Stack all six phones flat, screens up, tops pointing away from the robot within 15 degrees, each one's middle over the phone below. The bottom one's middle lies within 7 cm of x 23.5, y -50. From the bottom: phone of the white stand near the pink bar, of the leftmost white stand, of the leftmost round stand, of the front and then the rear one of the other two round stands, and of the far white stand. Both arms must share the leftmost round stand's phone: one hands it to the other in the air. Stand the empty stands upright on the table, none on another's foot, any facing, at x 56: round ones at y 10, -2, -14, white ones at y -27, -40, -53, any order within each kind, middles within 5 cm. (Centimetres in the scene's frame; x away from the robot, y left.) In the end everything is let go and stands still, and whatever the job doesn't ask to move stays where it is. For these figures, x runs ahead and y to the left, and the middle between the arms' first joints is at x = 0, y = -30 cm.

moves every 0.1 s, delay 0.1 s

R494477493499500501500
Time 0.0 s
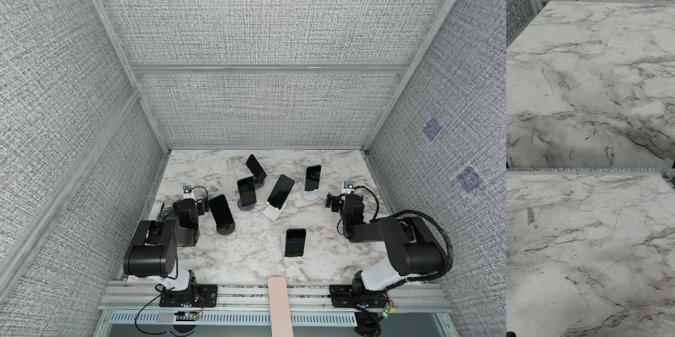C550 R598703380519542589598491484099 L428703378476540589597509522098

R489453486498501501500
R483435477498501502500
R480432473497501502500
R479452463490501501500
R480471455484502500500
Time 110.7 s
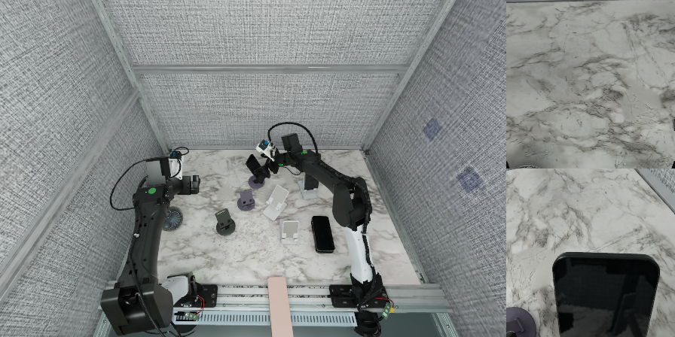C550 R503682410420553528534501594098 L434659370505568573600500493098

R492531511498503497500
R492530510498503497500
R491530510498503497500
R493528509498503496500
R495527508499503496500
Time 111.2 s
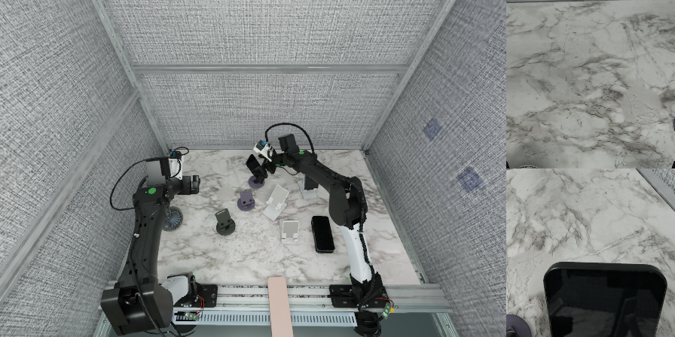C550 R501684411420553528534501594098 L434659370505568573600500493098

R497527507498503496500
R499527506498503496500
R499527506498503497500
R499527506498503497500
R498527506498503497500
R499528505498503496500
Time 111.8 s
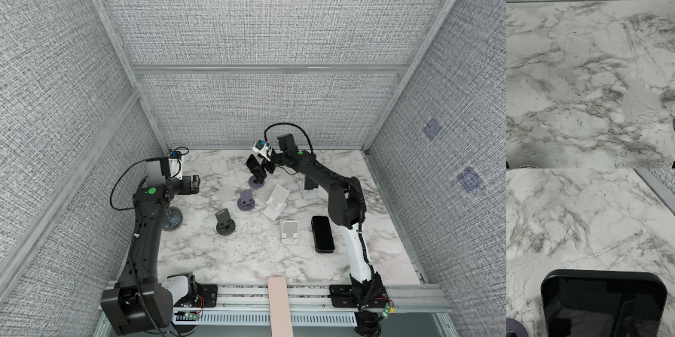C550 R500683411420553529534501594098 L434659370505568573600500493098

R499528505497503496500
R499528505497503496500
R499528505497502496500
R499528505497502496500
R499528505497502496500
R499529505497502496500
R499529504497502496500
R499527503497502496500
R499521502498502497500
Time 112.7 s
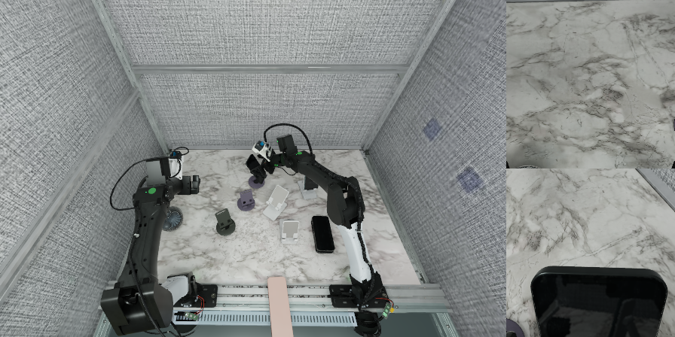C550 R500686412421554529535501594098 L434659370505568573600500493098

R499518502498502497500
R500518502498502497500
R500518502498502497500
R500518502498502497500
R500518502498502498500
R500518502498502498500
R499518502498501498500
R499517501
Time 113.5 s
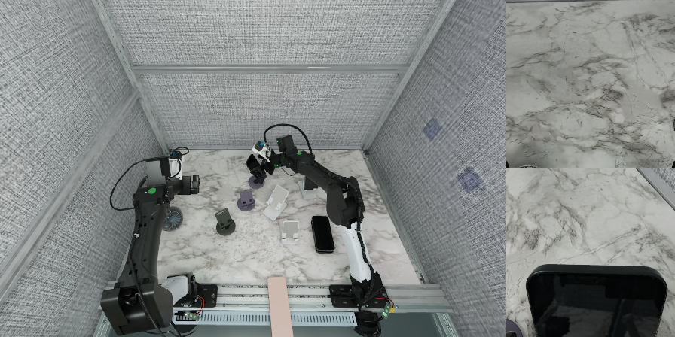C550 R500686412421554529535501594098 L434659370505568573600500493098

R499517501
R499515501
R499514501
R499514501
R499513501
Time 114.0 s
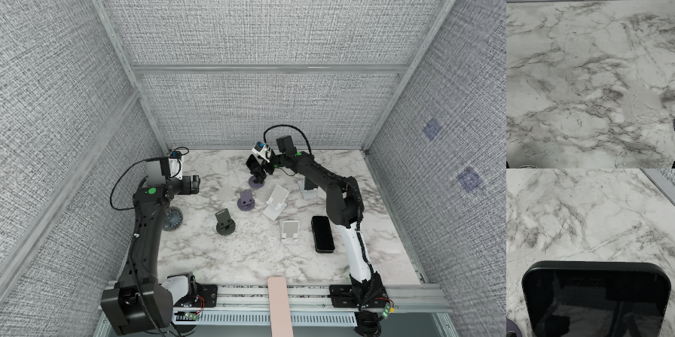C550 R500689412422555529536502593098 L434659370505568573600500493098

R500509501
R501504501
hold
hold
hold
R501501500500501500460
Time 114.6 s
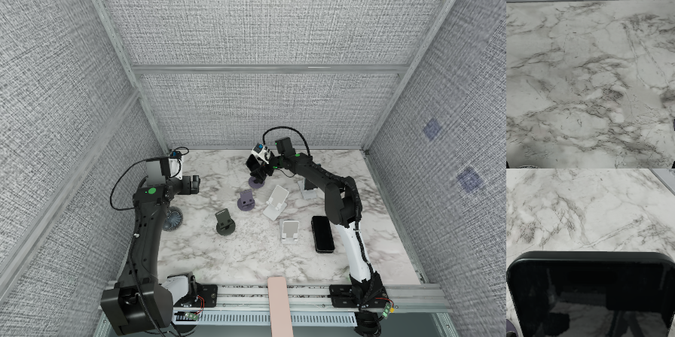C550 R500690412422556529536502593098 L434659370505568573600500493098

R501501500500501500460
R501501499500500500460
R502501499499500499460
R502501499499500499460
R502501499499500499460
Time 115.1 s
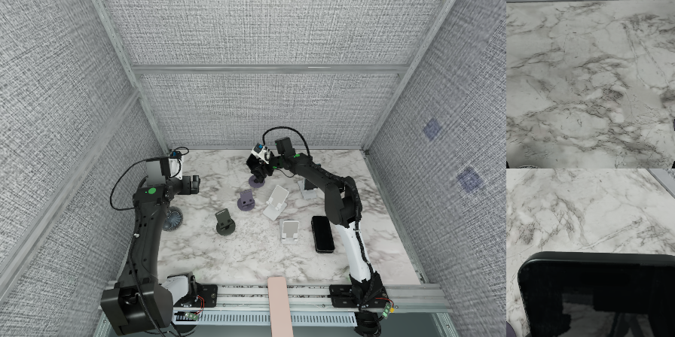C550 R500690413422556529536501593072 L434659370505568573600500493098

R502501499
R502501499
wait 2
R498488500500501500490
R493475500501500501490
R490460501
R485446503502500502490
R501426494501505501490
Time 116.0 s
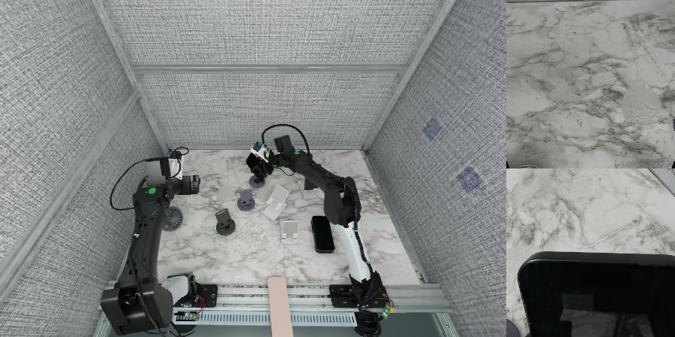C550 R498682414424557530537501593073 L434659370505568573600500493098

R520416483498510499490
R538432467490515495490
R547435458488518493490
R549439454489520493490
R550451453489521492490
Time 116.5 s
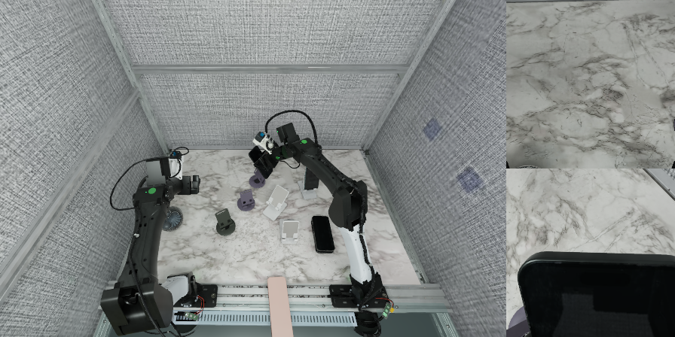C550 R508668403434568532551509586073 L434659370505568573600500493098

R550471455487522491490
R551485456486522491490
R552495456486523490490
R552498456487523491490
R552499457489523491490
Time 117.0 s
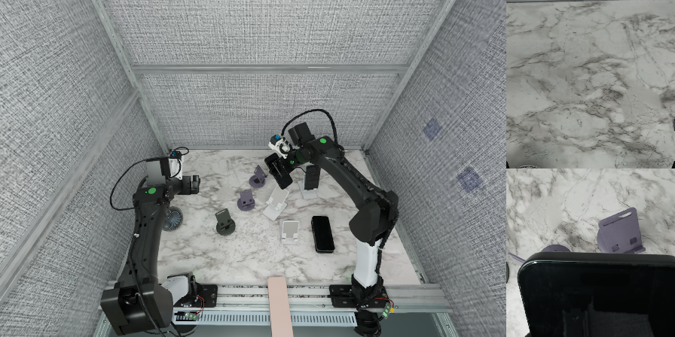C550 R526667385455584530573515567073 L434659370505568573600500493098

R552500458490523491490
R531495476495516496490
R511491494499509500490
R500488504502504503490
R498488505503502503490
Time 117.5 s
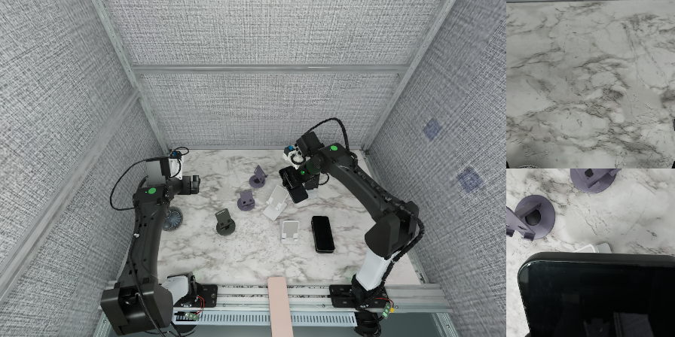C550 R536669375467591526584515553073 L434659370505568573600500493098

R498488505503501503490
R498488505504501503490
R498488505504501503490
R498488505504501503490
R498488505504501503490
R498488505504501503490
R498488505504501503490
R498488504504501503490
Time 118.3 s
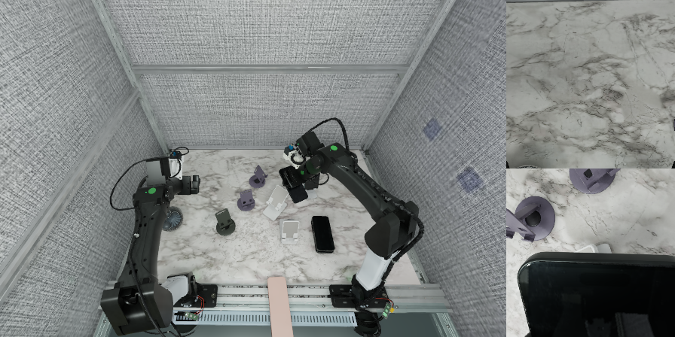C550 R536669375467590527584515552073 L434659370505568573600500493098

R499490504503500502490
R499491502503500502490
R500492502
R500493501
R500493501
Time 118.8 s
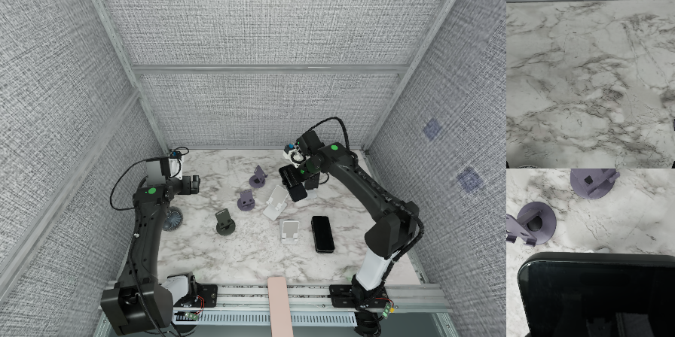C550 R536668376466590528584515552073 L434659370505568573600500493098

R500493501
R500493501
R500493501
R500494501
R500494501
R501494500
R501494500
R501495500
R501495499
R501495499
R501495499
R501495499
R501495499
R501495499
R520508483495507496490
R539522466490514491490
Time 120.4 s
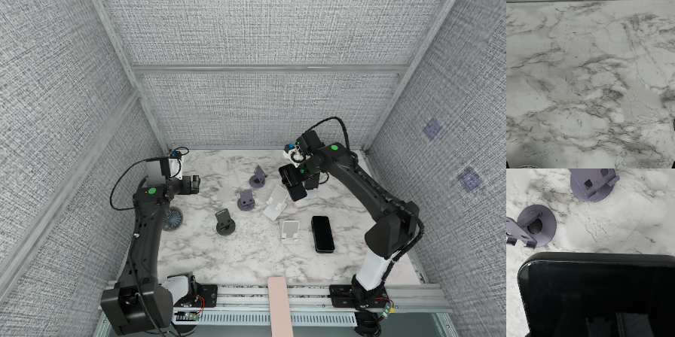C550 R537668375467590529585515550073 L434659370505568573600500493098

R552535454486518488490
R556542450483520486490
R553545453482520486490
R551547453482520485490
R552548451481520485490
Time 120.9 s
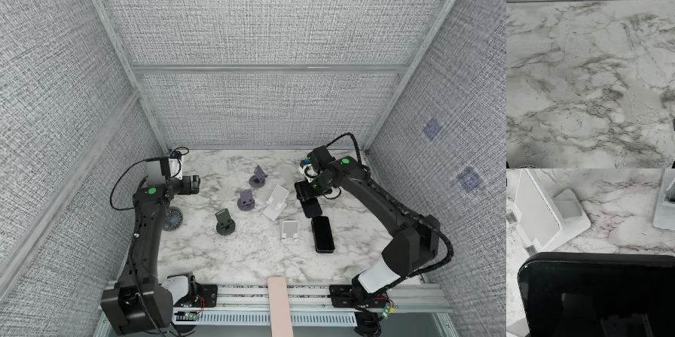C550 R554680359483597519595511529073 L434659370505568573600500493098

R552546448481520484490
R549545452483519486490
R547545456484519487490
R537550464486514488490
R529554471487510489490
